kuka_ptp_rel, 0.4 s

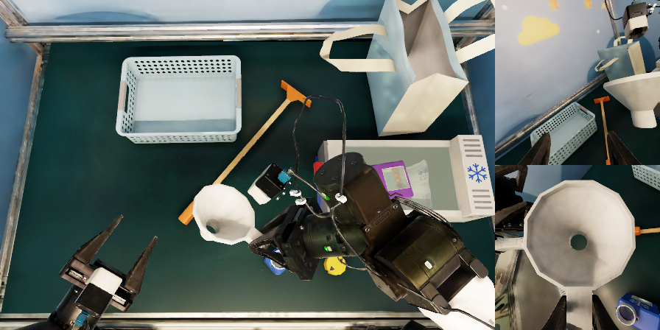R joints 39 79 84 -59 -38 6, 197 -17 301, -1 78 -63, 72 -43 -55, 22. L joints -33 20 30 -7 -1 21, 205 172 327, 84 -54 4, -49 -79 -36, 54. Camera 150 -1 853, 29 1 -96, 0 -100 -1

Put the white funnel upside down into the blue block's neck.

R: PTP_REL {A1 3.72, A2 -6.99, A3 -5.52, A4 -4.55, A5 11.59, A6 -2.65}
R: GRIP(0.0)
L: PTP_REL {A1 -0.22, A2 -0.07, A3 0.05, A4 -0.12, A5 -0.21, A6 0.00}
L: GRIP(54.7)
